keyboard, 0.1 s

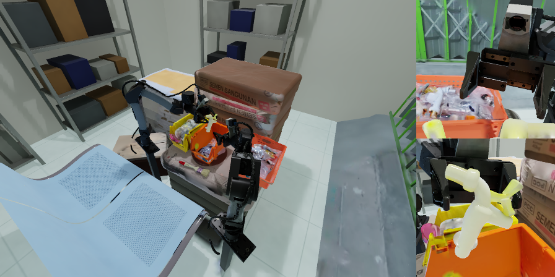R 74 586 738, -57 1 82, 82 1 57, 92. L 17 563 812, 75 3 -66, -65 -10 -75, 75. Camera 841, 0 66 75, 100 0 0

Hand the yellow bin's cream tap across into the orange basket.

R> a2 f1 w2 L> d1 x41
